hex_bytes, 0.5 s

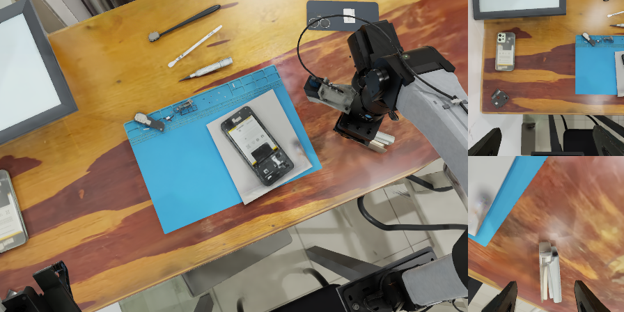R 233 719 191, 1 100 0, 44 0 90, 59. L -254 476 -80, -19 89 42, 91 0 41, 92. Camera 790, 0 99 17, 100 0 0

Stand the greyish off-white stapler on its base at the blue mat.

8088449217F280A83763F800800800800800800000
